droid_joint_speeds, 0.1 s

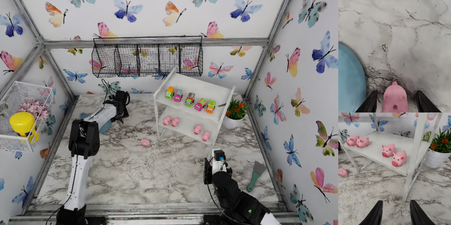R joints 47 16 21 -31 37 16, 204 -236 186, 93 9 -35, 10 -99 1, 38. L joints -13 145 120 -40 -20 -34, 577 238 15, 46 25 -85, 44 -90 -2, 52. Camera -122 -61 893, 63 -1 -77, -1 -100 0

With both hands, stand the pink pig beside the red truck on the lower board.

[0.00, 0.00, 0.00, 0.00, 0.00, 0.00, 0.57, 0.00, 0.00, 0.02, -0.02, 0.01, 0.00, 0.44]
